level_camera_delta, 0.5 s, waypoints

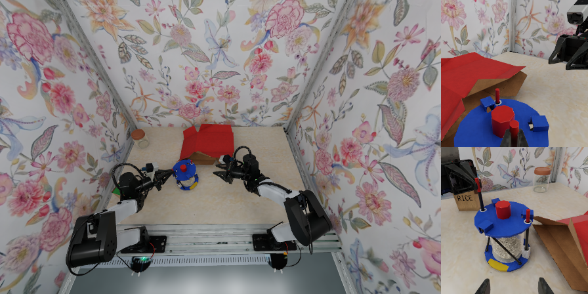R -19 701 417, -93 23 29, 30 1 95, 40. L -243 694 400, 85 1 53, 53 -3 -85, 6. Camera 881, 0 78 63, 100 0 0

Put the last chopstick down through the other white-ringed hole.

R500500500500501499499 L500524498504500500494
